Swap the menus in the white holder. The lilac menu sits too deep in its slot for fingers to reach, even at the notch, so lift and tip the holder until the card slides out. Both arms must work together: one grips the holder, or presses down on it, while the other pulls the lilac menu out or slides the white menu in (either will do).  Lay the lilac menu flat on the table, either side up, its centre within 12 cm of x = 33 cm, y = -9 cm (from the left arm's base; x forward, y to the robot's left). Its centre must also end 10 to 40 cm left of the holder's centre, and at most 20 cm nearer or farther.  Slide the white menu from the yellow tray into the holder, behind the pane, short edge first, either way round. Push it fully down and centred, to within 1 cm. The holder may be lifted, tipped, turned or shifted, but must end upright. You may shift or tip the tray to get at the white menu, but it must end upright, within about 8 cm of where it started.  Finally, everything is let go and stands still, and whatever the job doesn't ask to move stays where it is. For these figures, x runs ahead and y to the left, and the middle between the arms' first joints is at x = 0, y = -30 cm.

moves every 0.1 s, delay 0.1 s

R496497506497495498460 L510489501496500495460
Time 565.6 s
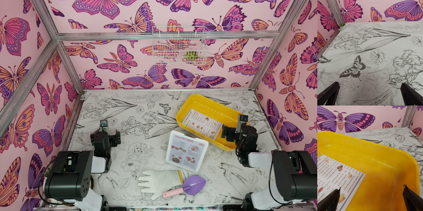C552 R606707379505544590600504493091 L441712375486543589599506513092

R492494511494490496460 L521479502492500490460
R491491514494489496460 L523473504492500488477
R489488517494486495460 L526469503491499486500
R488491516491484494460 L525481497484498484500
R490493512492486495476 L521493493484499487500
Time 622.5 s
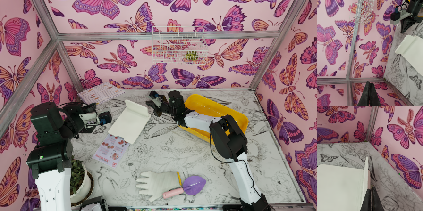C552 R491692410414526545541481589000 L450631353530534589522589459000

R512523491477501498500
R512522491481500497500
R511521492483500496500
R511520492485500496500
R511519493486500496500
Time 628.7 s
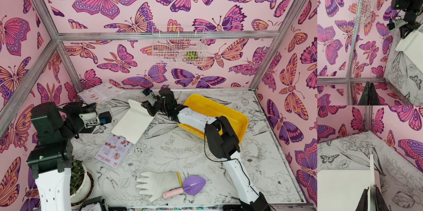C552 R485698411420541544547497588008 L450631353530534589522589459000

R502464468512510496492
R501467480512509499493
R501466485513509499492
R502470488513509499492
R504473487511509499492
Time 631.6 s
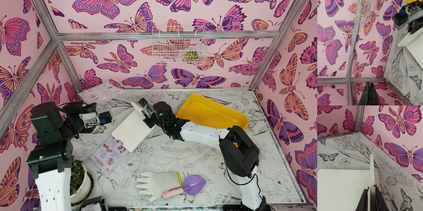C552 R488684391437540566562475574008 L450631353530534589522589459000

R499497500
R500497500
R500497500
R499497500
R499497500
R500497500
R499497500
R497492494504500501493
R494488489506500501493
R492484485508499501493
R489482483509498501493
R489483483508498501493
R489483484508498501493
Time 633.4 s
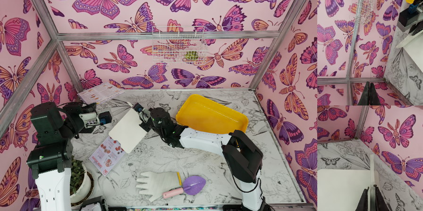C552 R485677383437532571561464570008 L450631353530534589522589459000

R499498500503499497493
R502499503503499498493
R505500506
R510501511501500499493
R513502515500501499493
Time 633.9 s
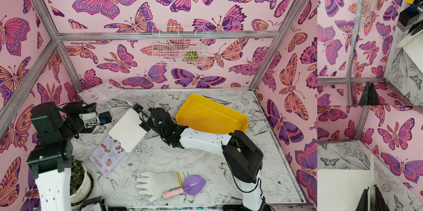C552 R484676383437530571560461570008 L450631353530534589522589459000

R517502520499501500493
R520502523499502500492
R518502521
R516502518498500501493
R514502515497499502493
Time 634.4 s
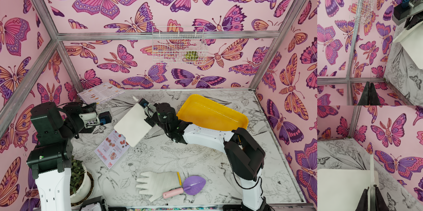C552 R491676390440531574563461567008 L450631353530534589522589459000

R514502515497499502493
R515502516497499503493
R516501516497499503493
R516501515497499503493
R515501515497499504493
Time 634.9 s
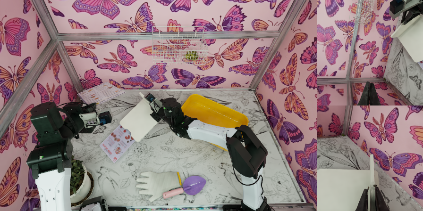C552 R499676397443531576566462565008 L450631353530534589522589459000

R515500514497499504493
R515500513497499504493
R515499513497498505493
R514499513497498505493
R514498513497498505493
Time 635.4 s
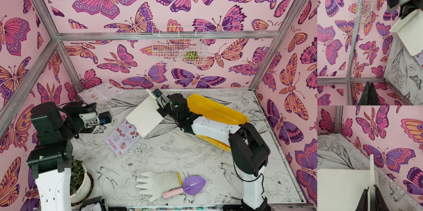C552 R507677404445532578569464563008 L450631353530534589522589459000

R514497512497498506493
R507497507497497506493
R506496506497497506493
R505496505497497506493
R505496505497497506493
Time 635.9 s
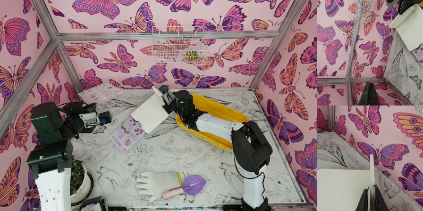C552 R513678409447533578570465562008 L450631353530534589522589459000

R503495504498497506493
R502495504498497506493
R501494503498497506493
R502494503498497506493
R503494504498497507493
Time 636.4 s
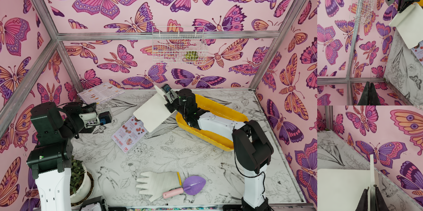C552 R516678411448533579571466562008 L450631353530534589522589459000

R504494505498497507493
R502494503498497507493
R498494501498497506493
R495494499498497506493
R494493498498496506492
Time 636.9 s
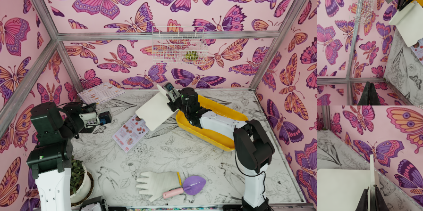C552 R519678413448533579572467561008 L450631353530534589522589459000

R494493499498496506493
R494494499498496506493
R494493499499496506492
R494493499499496506492
R494493499499497506493
R494493499499497506493
R494493499499497506493
R494493499499497506493
R494493499499497506493
R495493499499497506493
R496493500499497505493
R497493501500498504493
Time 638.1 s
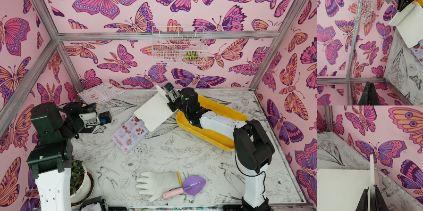C552 R518678412446533577571470563008 L450631353530534589522589459000

R499493502
R500494503
R500493503
R501493503
R501493503
R501493503
R500494503
R500493503
R500494503
R500494502
R488491493502500500492
R477489484503499500492
R478489485
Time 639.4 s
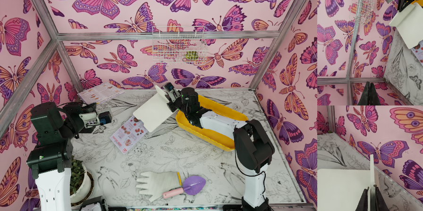C552 R517678411445533576571471564008 L450631353530534589522589459000

R471487479503499499492
R470484477503499499492
R469482475504500498492
R467481474504501498492
R476482482504501498492
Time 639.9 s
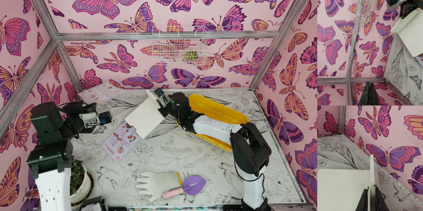C552 R505677402442533574567469567008 L450631353530534589522589459000

R478481484504502498492
R479481485505502498492
R483483487505503497492
R484485488505502497492
R488488490505502496492
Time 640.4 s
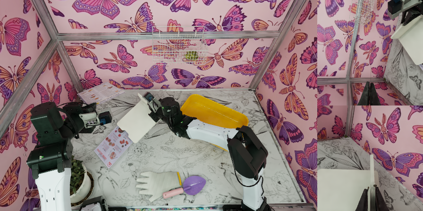C552 R495674394441533574566466567008 L450631353530534589522589459000

R493489494505502495492
R496490496506503495492
R496490497506502495492
R496490497505502496492
R496490498505502497492
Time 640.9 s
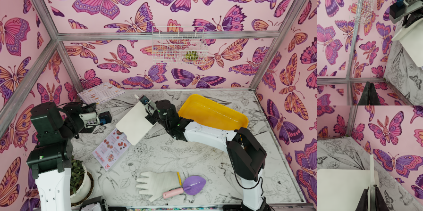C552 R492674391443533575564462566008 L450631353530534589522589459000

R500491501504502497492
R503491504504501498492
R509492511503502498492
R514492516503502499492
R517492520
R520492523502502499492
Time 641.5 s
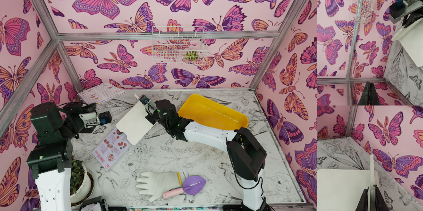C552 R493674392443533575565461566008 L450631353530534589522589459000

R521492523
R520492521502501500492
R519492520
R519492519501499500493
R518492517501499501492
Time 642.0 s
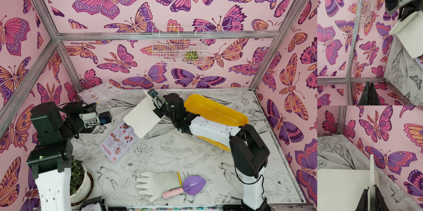C552 R503674401446533577567462564008 L450631353530534589522589459000

R517492516
R517491515501499501492
R517491515
R518491515501499501492
R519491516
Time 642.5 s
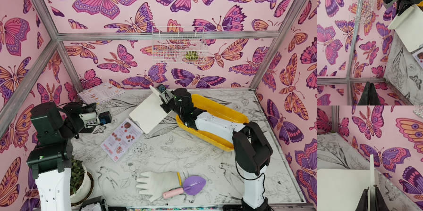C552 R512674409446533577569465563008 L450631353530534589522589459000

R513491511
R511490509
R508490507501498501492
R508490507
R508490507
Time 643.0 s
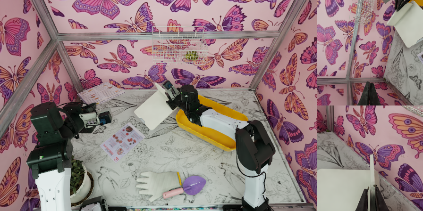C552 R518674412446533577569466563008 L450631353530534589522589459000

R508490507
R507490506
R506490505
R505489505
R506489506
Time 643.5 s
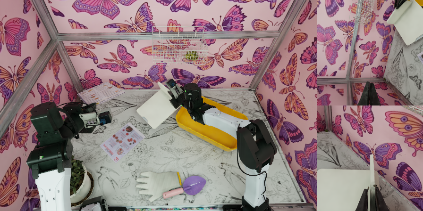C552 R522674415446534577570467564008 L450631353530534589522589459000

R504490504
R501489503
R499489502
R498490501
R498490501
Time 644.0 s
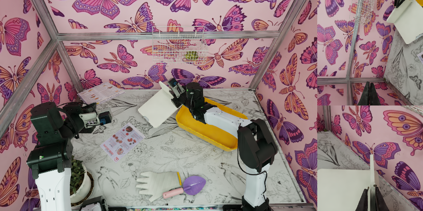C552 R523674416445534577570467564008 L450631353530534589522589459000

R498490501
R498490501
R498490501
R499491501
R499493501
R500496500
R500498500
hold
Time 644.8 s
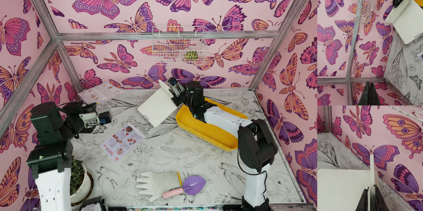C552 R523672416445532577569466564008 L450631353530534589522589459000

R500498500
R500498500
R500498500
R500498500
R500498500
R500498500
R500498500
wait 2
R506493489495506502492
R513488478490512503492
R519483469486517504492
R521485464484520504492
R521497463481521503492
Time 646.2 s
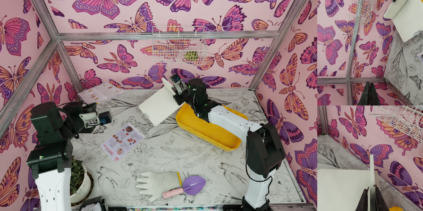C552 R526663411451534580575471559008 L450631353530534589522589459000

R522513465477521501492
R527524465474521500492
R530523464474521500492
R525519472481517500492
R525512470483516501492
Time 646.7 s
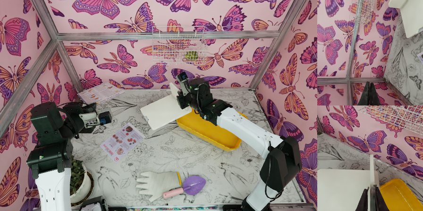C552 R534659397464549579587486548008 L450631353530534589522589459000

R526509468483516502493
R523511471484514502493
R525511468483515502492
R526513465481515502493
R523515469482513500492
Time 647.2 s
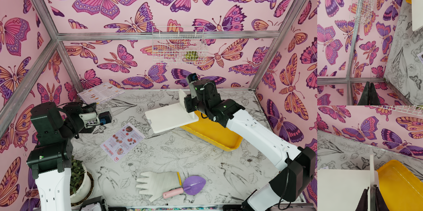C552 R542656386472559575593497536008 L450631353530534589522589459000

R525516465481514500492
R527517463480515500492
R522519470483512499492
R525522469482514500492
R528524467480516501492
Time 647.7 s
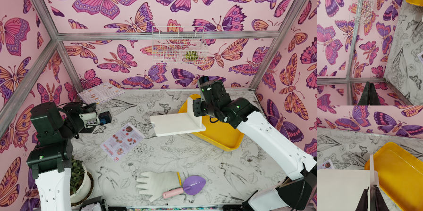C552 R550654375478570568597507524008 L450631353530534589522589459000

R533528464478518502492
R535530463476519503492
R537532464476520503492
R537536464474521503492
R535539464474520503492
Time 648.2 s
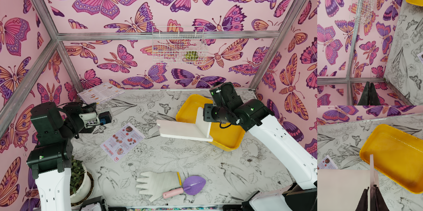C552 R561656364483579559598518504008 L450631353530534589522589459000

R534541463473519503492
R533544463472518503492
R532545463471518503492
R530548465470518503492
R528549466470518504492
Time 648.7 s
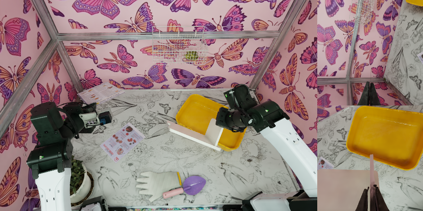C552 R573661355486587547594527478008 L450631353530534589522589459000

R527550466469517505492
R526549466469517506492
R524546466470516506492
R521545465470515507492
R519544464470514508492
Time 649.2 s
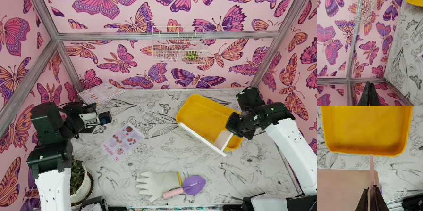C552 R585671349487594532583528452008 L450631353530534589522589459000

R518544463469514509492
R515543465468513509492
R511543466468511510492
R506545469467509510492
R503546470466507511492
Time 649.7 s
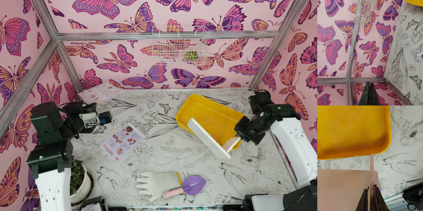C552 R594679345483596521570526434008 L450631353530534589522589459000

R501544470467506511492
R499541469468505512492
R498538468468504512492
R496535468469503512492
R495533468471503511492
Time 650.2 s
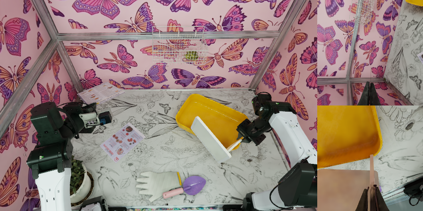C552 R598688345476597508561521423008 L450631353530534589522589459000

R495531469473501509492
R496533469472501508492
R497534470472500507492
R498536471472501507492
R500536472473501506492
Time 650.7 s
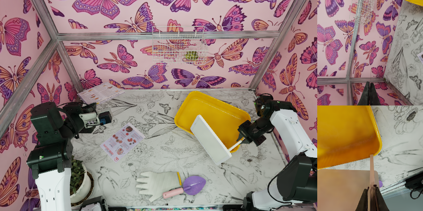C552 R597690344469595501556519420008 L450631353530534589522589459000

R503534474475501505492
R503530475477500504492
R502527474479499503492
R499523471479498503492
R497521469479498503492
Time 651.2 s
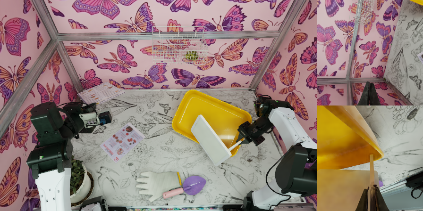C552 R599694345466594497554517417008 L450631353530534589522589459000

R496520468478498503492
R496520468479499503492
R496520468479498503492
R496520467478498503492
R496520467478499503492
R496520467478499503492
R496520467478498503492
R496520467478498503492
R496520467478499503492
R500500500500500500492
hold
R499501497
R497507487492500502492
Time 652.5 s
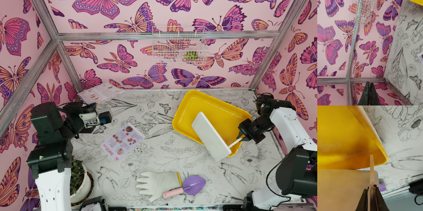C552 R600692350468595507554524419008 L450631353530534589522589459000

R496516480486500503492
R495521476482500503492
R495523474481499504493
R495523474481499504493
R494530465475499504493
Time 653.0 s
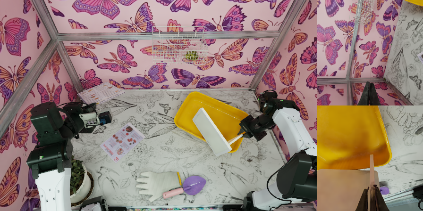C552 R600689352469594513554529421008 L450631353530534589522589459000

R492539449465499506493
R491543441459498507493
R491542442460498507493
R494536447464498505493
R496526452470498503493
R495518456474498503493
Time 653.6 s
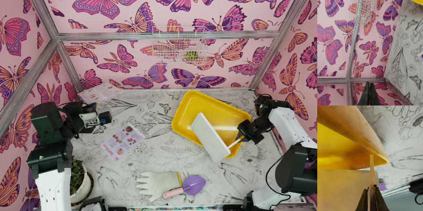C552 R599695348467594501554520418008 L450631353530534589522589459000

R495518457474498504493
R495518457474498504493
R495517457474498504493
R495517457474498504493
R495517457474498504492
R495518457474498504492
R495518457474498504493
R495515459476498504493
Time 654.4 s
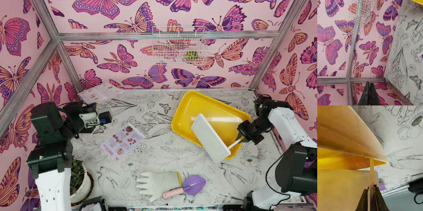C552 R599696348467594499554519418008 L450631353530534589522589459000

R495512461477499503493
R494510462478499503493
R494510462478499504493
R494510462478499504492
R494510462478499503492
R494510462478499503492
R494510462478499504492
R494510462478499504492
R494510462478499503492
R494510462478499503492
R494510462478499504492
R500500500500500500492
hold
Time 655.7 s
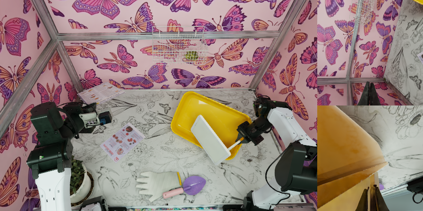C552 R599697347467594498554517418008 L450631353530534589522589459000

R500500498
R499502494496500501492
R499504491494500501492
R498506489493500501493
R498506489493500501492
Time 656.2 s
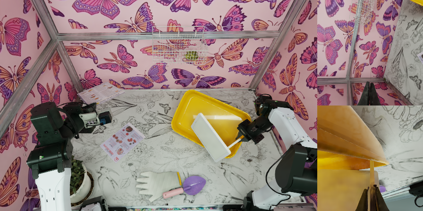C552 R600695349467594503555521419008 L450631353530534589522589459000

R498503488495500501493
R498500487497500500492
R498498487499500500493
R497499484499500500493
R496502482497500500492
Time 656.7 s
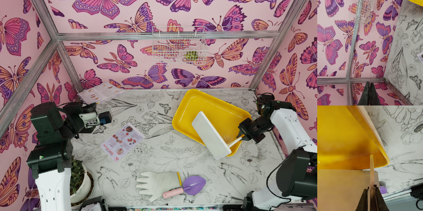C552 R600692350469594510555526421008 L450631353530534589522589459000

R495505479496500501493
R495507478494500501493
R494509476493500501493
R494510474492500501493
R494511473491500502493
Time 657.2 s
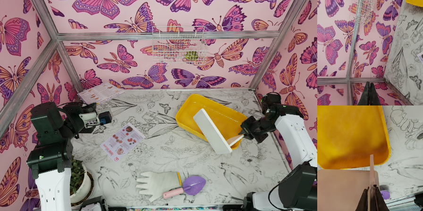C552 R601687351472593524556536425008 L450631353530534589522589459000

R494508474493500502493
R493505476494500502493
R492503477496499502493
R492503478497499502493
R492505478497499502493
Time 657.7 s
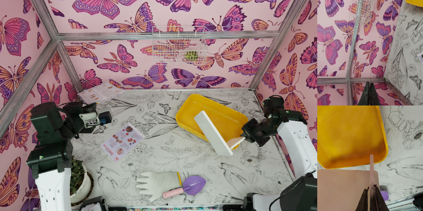C552 R601685348474592528557538427008 L450631353530534589522589459000

R491506478497499502493
R491506478497499502493
R491505478498499502493
R490505478500499502493
R490504478501499502493
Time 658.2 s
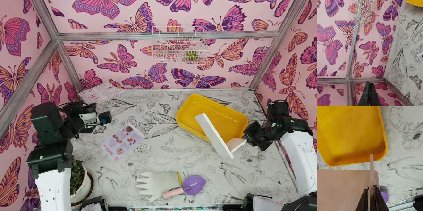C552 R600682344476590537558544431008 L450631353530534589522589459000

R490504479502498502493
R491504481502499502493
R492508486
R492511490496499503493
R493513494493499503493
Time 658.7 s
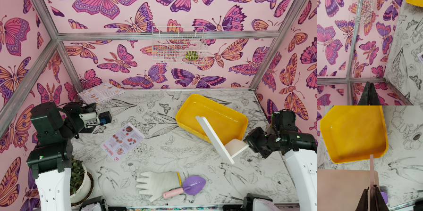C552 R599678339478585548559551437008 L450631353530534589522589459000

R493515494492499503493
R494514494492499503493
R494514494492499504493
R494514494492499504493
R494514494492499504493
R494514494492499504493
R494514494492499504493
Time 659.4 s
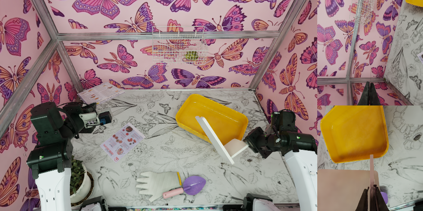C552 R599678339478585547559550437008 L450631353530534589522589459000

R494513494493499504493
R494509494495499503493
R495505495497499503493
R495502496498499503493
R495502496498499503493
